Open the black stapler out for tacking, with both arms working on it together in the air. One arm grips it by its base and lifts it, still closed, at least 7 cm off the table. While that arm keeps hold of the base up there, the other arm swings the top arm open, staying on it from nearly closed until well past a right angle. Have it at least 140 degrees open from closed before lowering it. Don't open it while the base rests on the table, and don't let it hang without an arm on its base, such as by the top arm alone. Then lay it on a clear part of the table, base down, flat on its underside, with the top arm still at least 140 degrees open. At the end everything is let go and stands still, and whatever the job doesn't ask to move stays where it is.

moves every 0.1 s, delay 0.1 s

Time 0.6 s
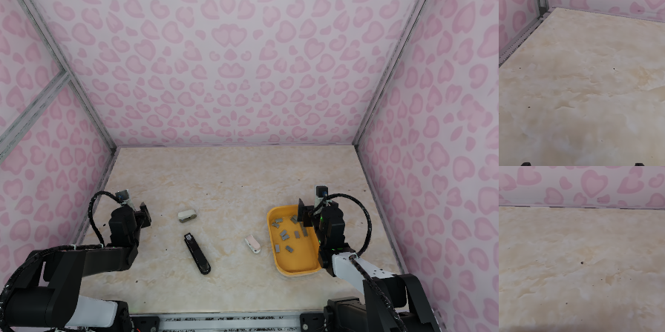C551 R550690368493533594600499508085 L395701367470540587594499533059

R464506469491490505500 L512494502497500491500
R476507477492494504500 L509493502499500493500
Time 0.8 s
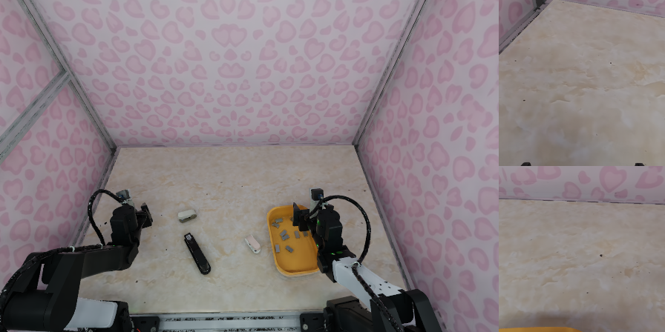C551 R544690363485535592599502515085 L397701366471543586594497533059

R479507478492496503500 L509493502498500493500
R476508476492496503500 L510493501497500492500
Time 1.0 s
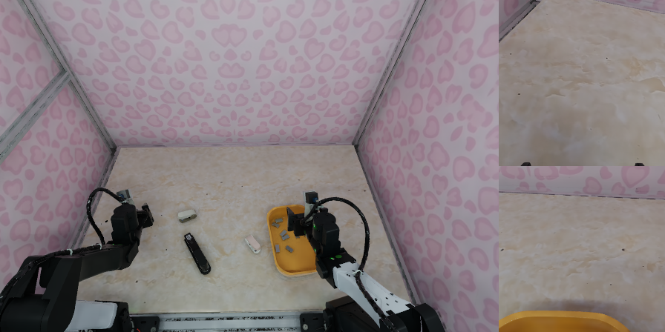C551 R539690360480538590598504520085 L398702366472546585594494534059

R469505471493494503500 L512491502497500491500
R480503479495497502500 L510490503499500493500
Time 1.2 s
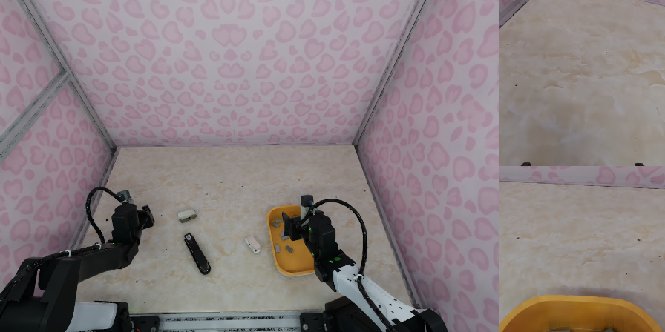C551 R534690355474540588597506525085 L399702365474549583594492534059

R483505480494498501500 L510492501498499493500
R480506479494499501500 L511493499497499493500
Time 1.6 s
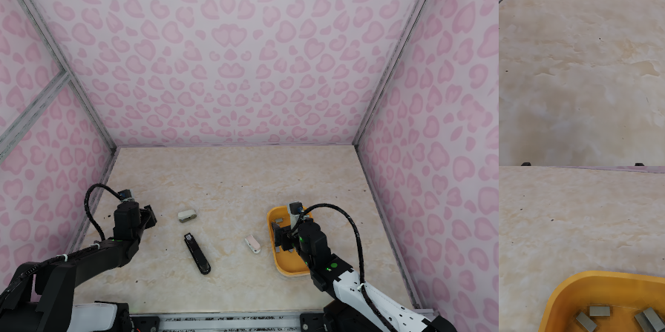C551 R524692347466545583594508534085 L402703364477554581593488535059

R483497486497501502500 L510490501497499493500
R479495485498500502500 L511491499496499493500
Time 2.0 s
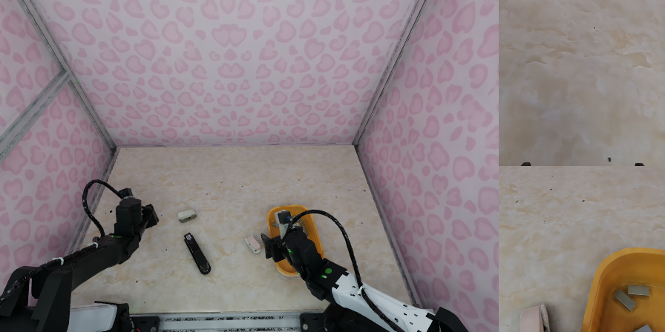C551 R515694339460549577591510541085 L404702363480560578592484536059

R479488491500502503500 L510490498497499493500
R475489490501502503500 L511491498496499493500
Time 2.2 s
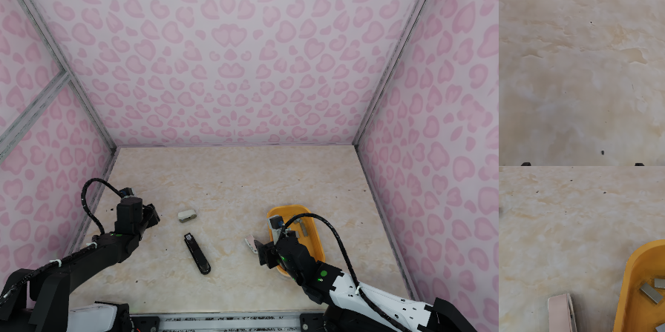C551 R511695336457550575589511544085 L406702362481562576591483537059

R466490484500499503500 L513488498496500492500
R476489491501501504500 L511488500498500494500
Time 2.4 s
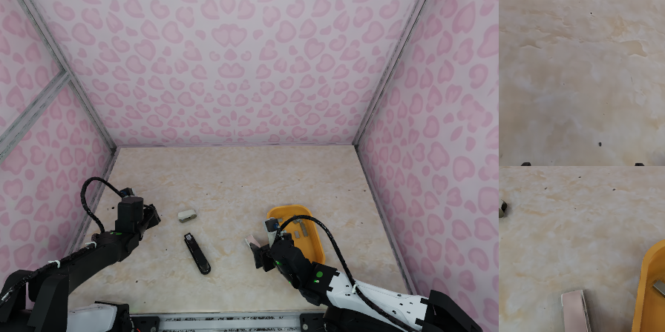C551 R506696332455552573588510547085 L407702362483565574591481538059

R477486494502503505500 L511489498497500494500
R472486492503502504500 L512490497496499493500
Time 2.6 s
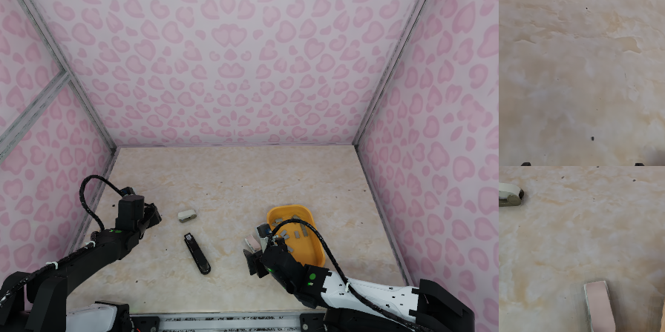C551 R502697329454553571587510549085 L408702361485567573590479538059

R462488487503500504500 L514488496495499492500
R471485493503502505500 L511487498497499494500
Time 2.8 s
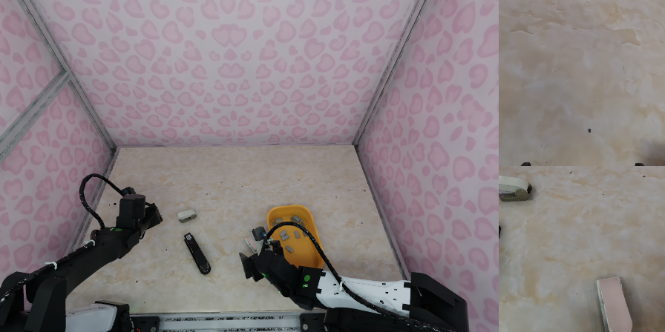C551 R498698326453555569585509551085 L410702360486570570589478539059

R471485495504503506500 L511488496497499494500
R468486494504503506500 L512489495496499494500
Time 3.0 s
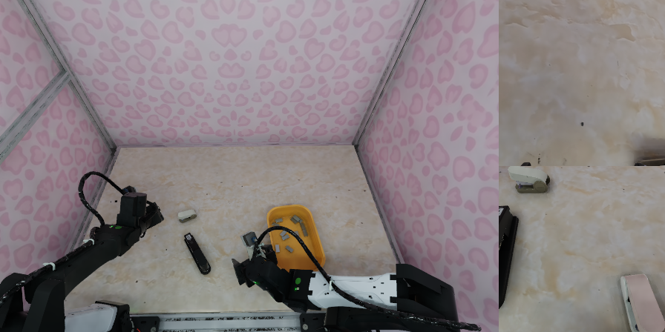C551 R493699323451555568584509553085 L411701360488572569589476540059

R460490488504501504500 L514487494495499493500
R469488493504502505500 L511487497496499494500
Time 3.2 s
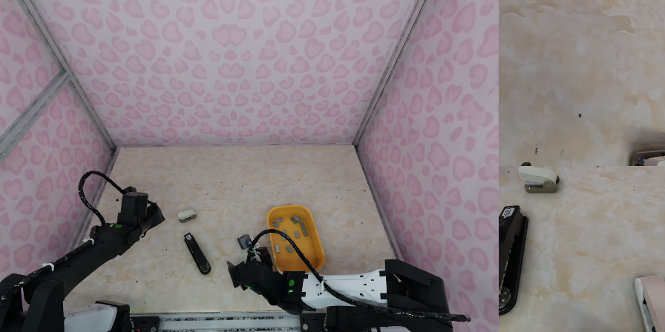C551 R488700320450555567583508555085 L413701359490574566588475541059

R469489495504503505500 L511487496496499494500
R467492495505504504500 L511488494495499493500
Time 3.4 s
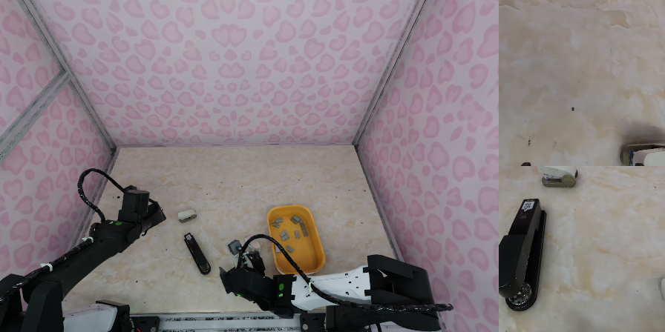C551 R484701318449556566582507557085 L415700358492576565587474542059

R462496492505503503500 L513488493494499493500
R469494494505503503500 L511488494496499494500
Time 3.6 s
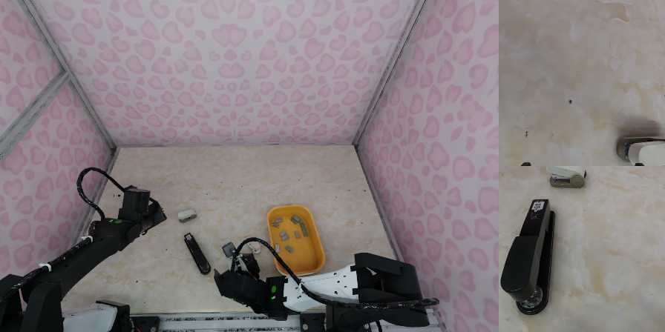C551 R479702316449556566581505558085 L416700357493578562586473543059

R476494499505505504500 L510489494496500495500
R479495501506505504500 L509490494496500496500
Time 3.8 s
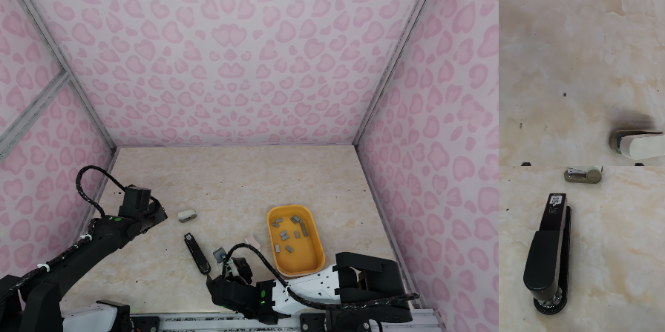C551 R474704314449556566581504559085 L417699357495580560585472544059

R480498500506505503500 L509488496497500496500
R483497500505504503500 L509488497498499496500
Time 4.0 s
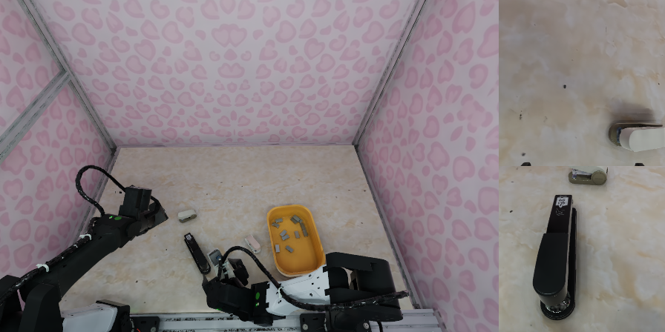C551 R471705313450555567581503559085 L418699356497581558585471545059

R485494501505504503500 L507490497498499497500
R486492503505505504500 L506491497498499497500
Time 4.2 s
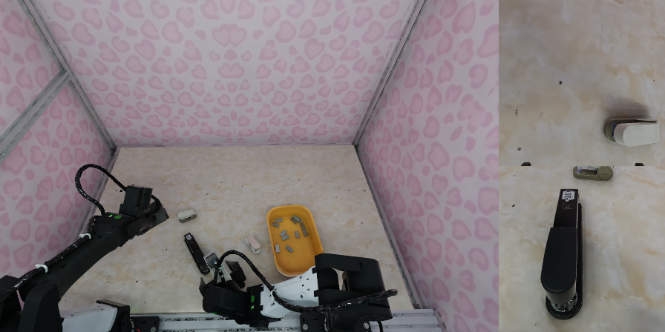C551 R470707312451555567581501559085 L419698355498582557584471545059

R487493502504504503500 L505490499
R488494502504504503500 L505490499499500498500
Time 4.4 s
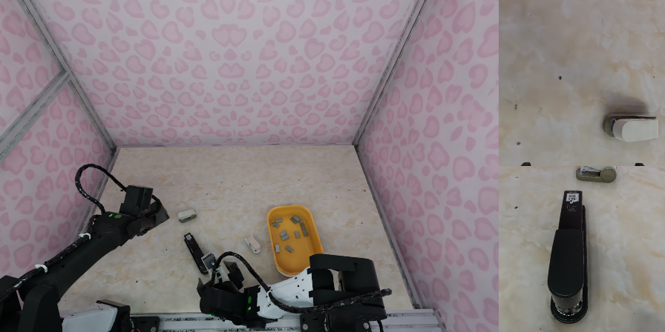C551 R468708312451554568581500559085 L420698355498583556584470546059

R489494502504504503500 L505490499
R489494501504504503500 L505491499499500498500
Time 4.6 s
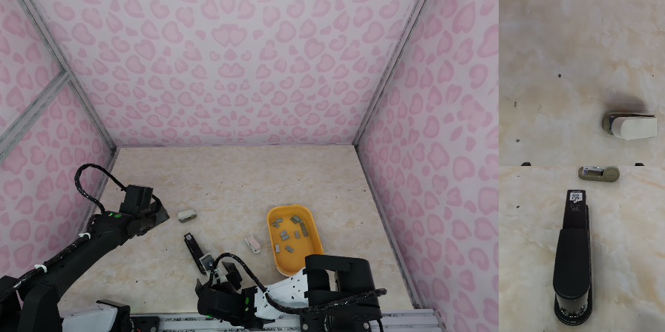C551 R467708312451554568581500558085 L420698354499583555583470546059

R491493502504504503500 L505491500
R493491502504504503500 L504491501
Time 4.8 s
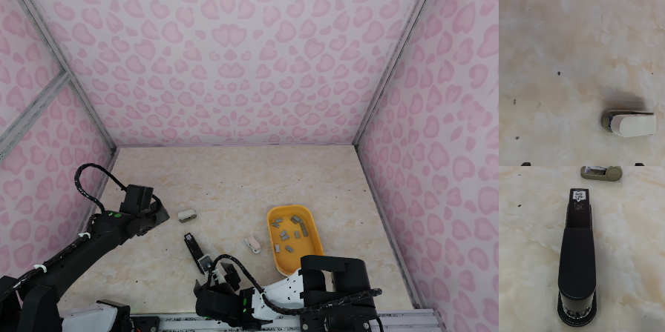C551 R466709312451554569581499558085 L421698354499584555583470547059

R495490503503504503500 L503491501
R495490503503504503500 L503492501
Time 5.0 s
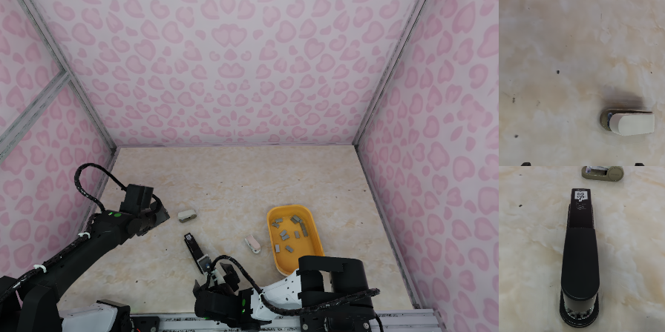C551 R466709312451554569581499558085 L421697354500584555583470547059

R496490503503504503500 L503492501
R496491503503504503500 L502493502
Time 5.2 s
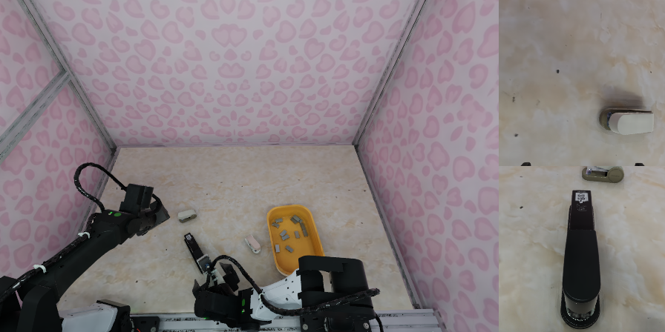C551 R465709312451553569581499558085 L421697354500584554583470547059

R498493502502503502500 L501496501
R499496502
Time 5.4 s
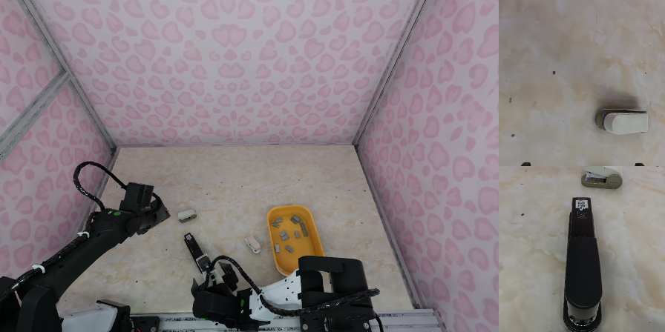C551 R464707312451552571582500557085 L422696354500584555583469547059

hold
hold
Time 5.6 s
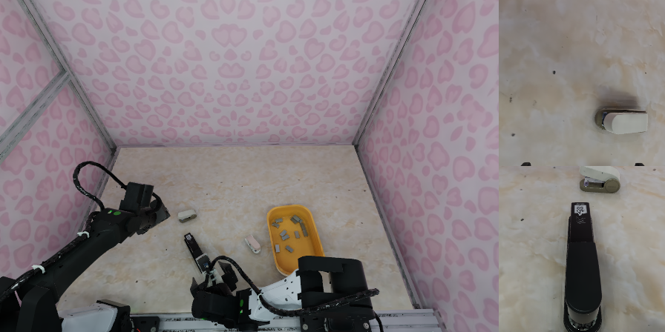C551 R464707312452551571583500556085 L422696354500584555583469547059

hold
hold
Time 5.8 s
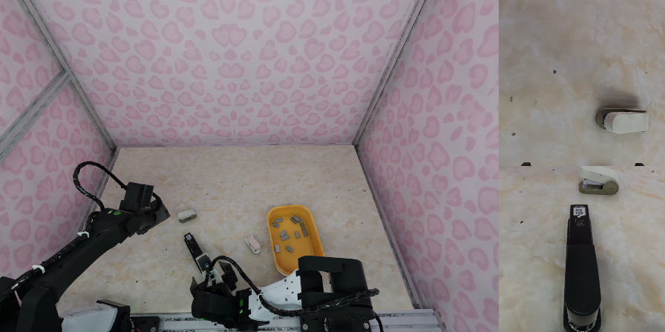C551 R464706312452550572583501555085 L421696354500584554583469547059

R501502499
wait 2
R499503502501499500500
R497506504502499501500
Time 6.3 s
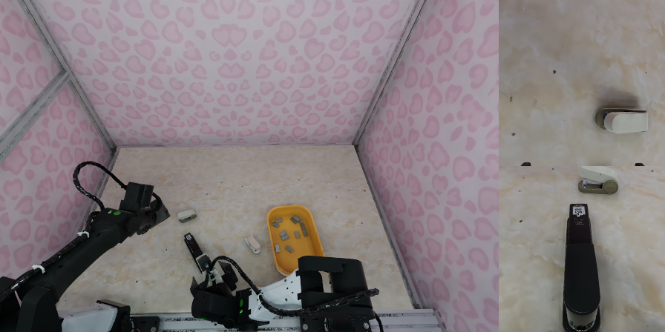C551 R464707312452550572583500555085 L422696354500584555583469547059

R494508508503499502500
R493509512504499504500
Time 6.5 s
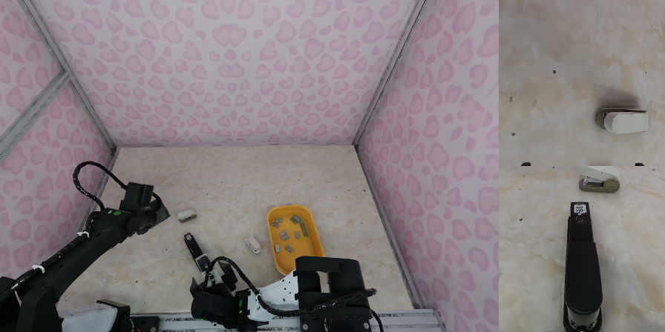C551 R464708312452550572583500556085 L422696354500584555583469547059

R492510515505499505500
R492512518506499506500
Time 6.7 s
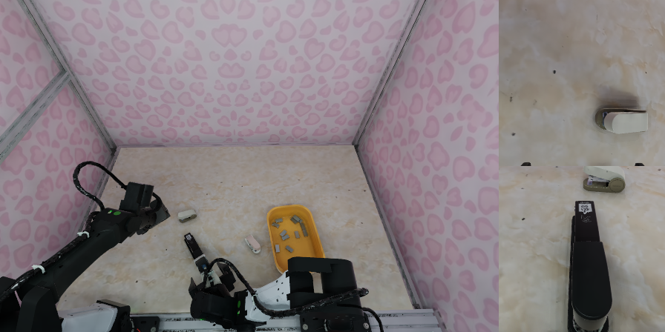C551 R462710313451549572583500556085 L422696354500584555583469547059

R492514518505498506494
R491513518505498507494
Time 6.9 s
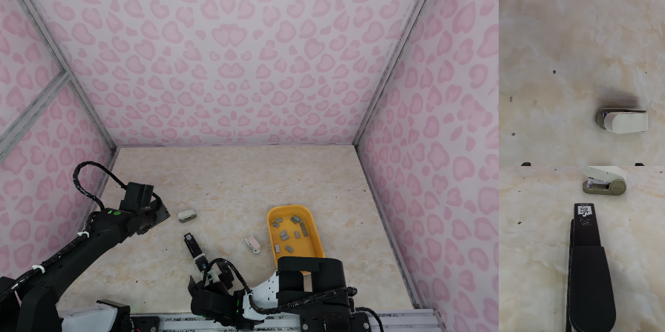C551 R461713316451546574583500556084 L422696354500584555583469547059

R493505513503497507500
R492504509501497508500
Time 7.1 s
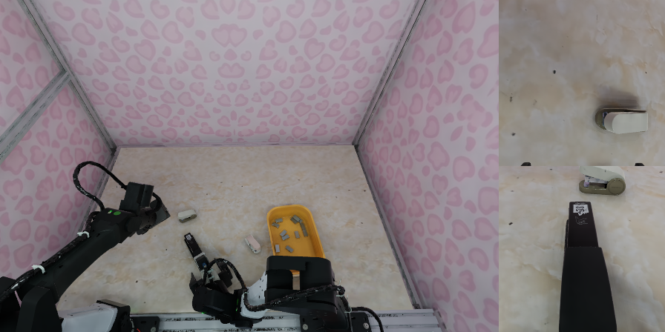C551 R460716319450544575583499555079 L422696354500584555583469547059

R492504507500496508500
R493509506499496507500
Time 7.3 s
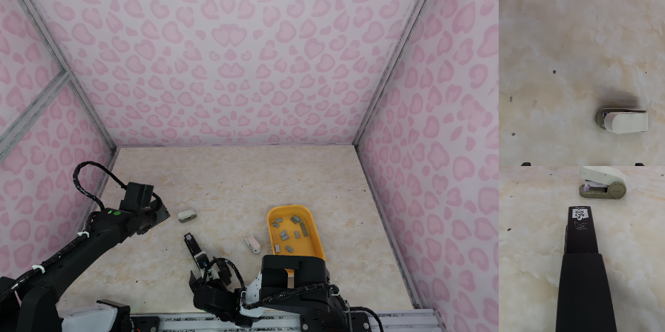C551 R459717320449541575583502555079 L422696354500584555583469547059

R495510506499496506500
R495505505499496506500
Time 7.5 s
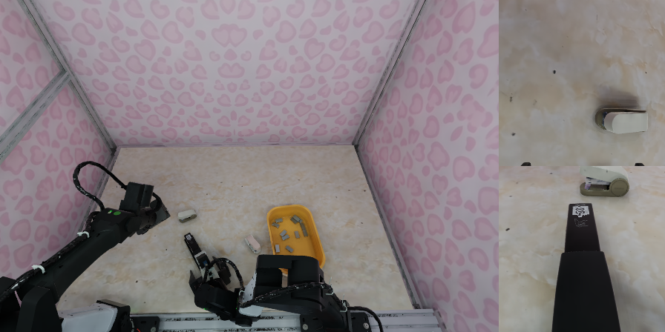C551 R458719321448541575583503556079 L422696354500584555583469547059

R495503503499496505495
R497503501499497504495
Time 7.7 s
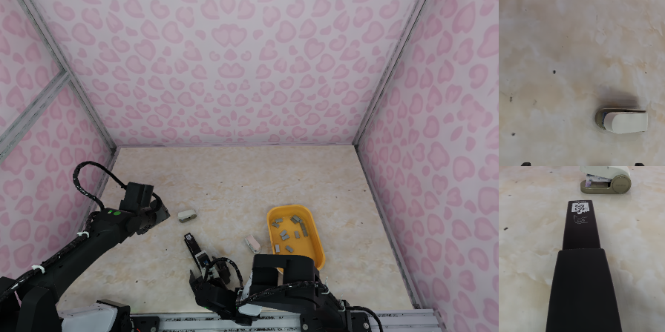C551 R457720322447540575583505556078 L422696354500584555583469547059

R498505500499497503495
R499507500499497502500
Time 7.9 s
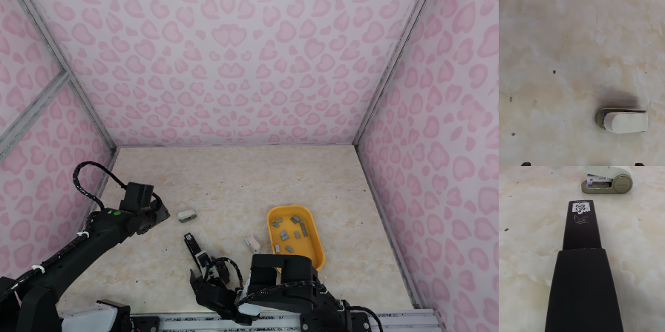C551 R457721322446539575583506556075 L422696354500584555583469547059

R499507500499497502500
R500507500499497501500
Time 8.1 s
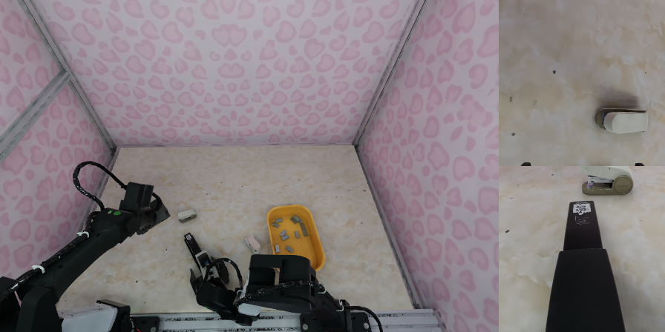C551 R457721322446538575583507556073 L422696354500584555583469547059

R500507500499497500500
R501507499498497499500
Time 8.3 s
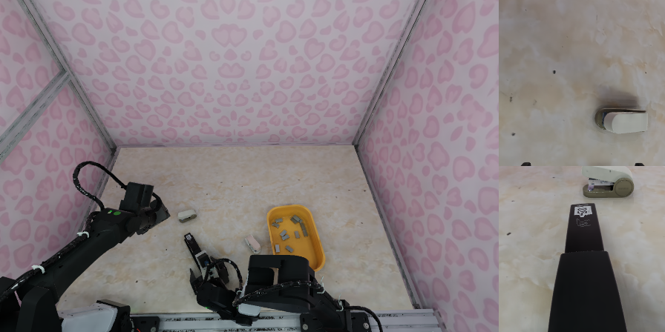C551 R456720322445537575582507556073 L422696354500584555583469547059

R501508499498497499500
R501508499498497499500
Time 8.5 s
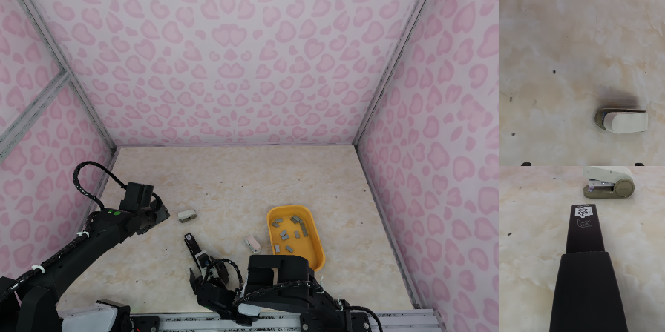C551 R456720322445537575582507556073 L422696354500584555583469547059

R501508499498497499500
R502508499498498499500
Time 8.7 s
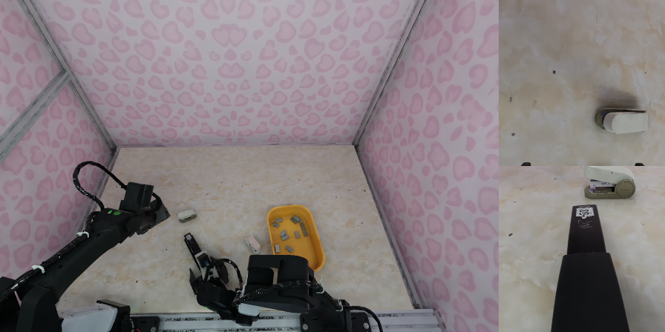C551 R456720322445536575582508557073 L422696354500584555583469547059

R503508499497498499500
R504508499498499498500
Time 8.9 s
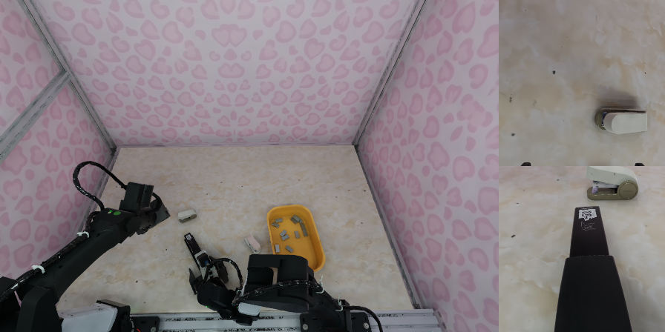C551 R456720322444536574581508557073 L422696354500584555583469547059

R504508499498499498500
R505509499498500497500
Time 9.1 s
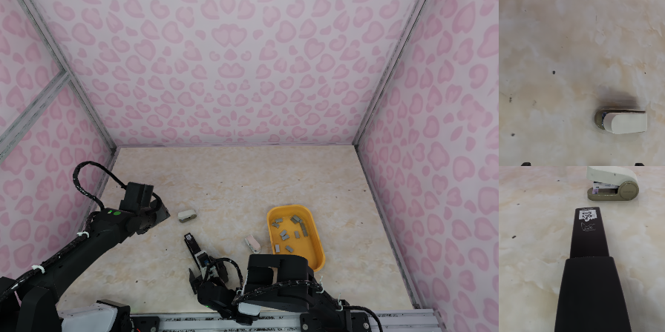C551 R456720322443536574581509558073 L422696354500584555583469547059

R505509499498500497500
R505509499498500497500
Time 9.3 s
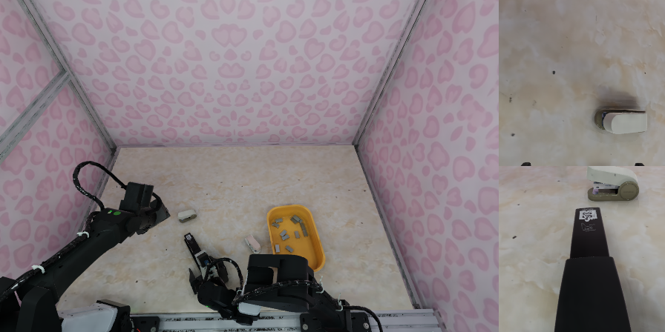C551 R456720322443536574581509558073 L422696354500584555583469547059

R507507502498500497500
R509505505498500497500
R509505505498500497460
R509506504498500497460
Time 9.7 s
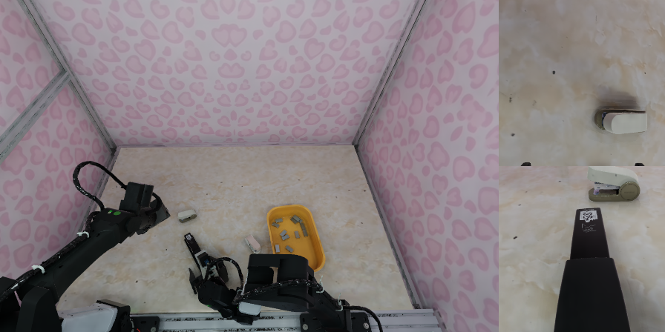C551 R456720323443536574581509558063 L422696354500584555583469547059

R504504499498499498460
R501504495498498498463
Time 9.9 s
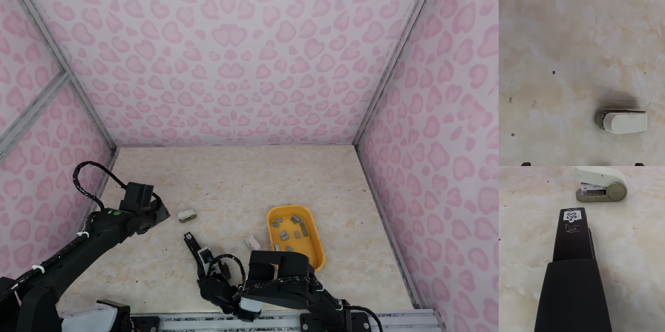C551 R458720325445536575582508556038 L422695354500584555583469547059

R501504495498499498463
R501504495498499498463
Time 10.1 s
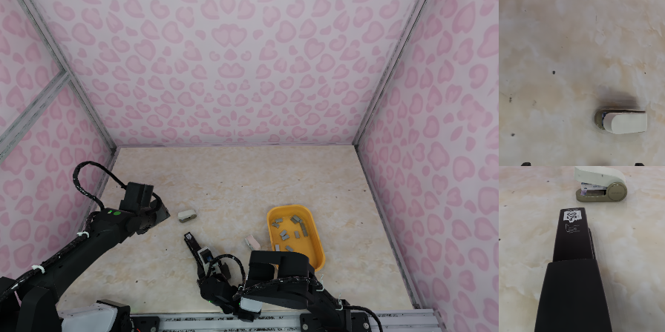C551 R458720325445536575582508556038 L422695354500584555583469547059

R502500496501499500490 L504498497498500499500
R502497495503499501490 L508496494497500498500
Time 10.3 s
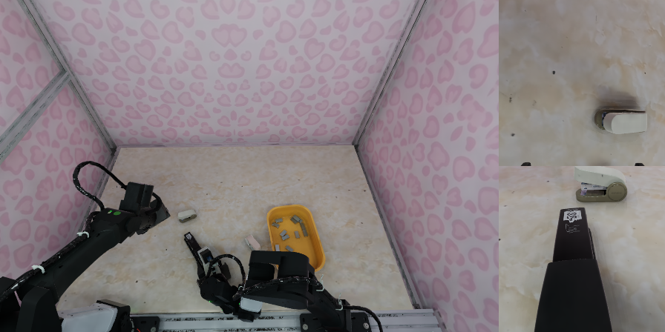C551 R458720325445536575582508557038 L422695354500584555583469547059

R502490495505499503490 L512494489494500497500
R502483496507500505490 L514495484490499496500
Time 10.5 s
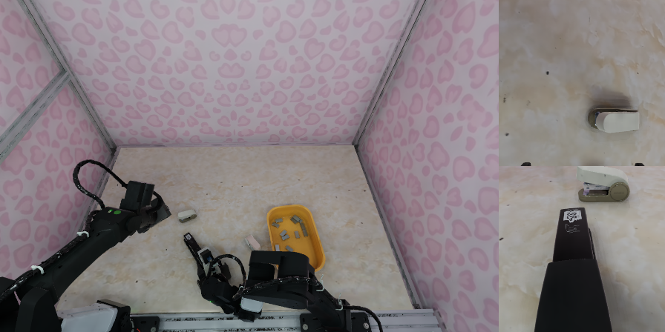C551 R458720325443536574581508558038 L423693355502583556583468546059

R502475497507501503490 L515494480487499495500
R500467499507502502490 L515494478485498495500
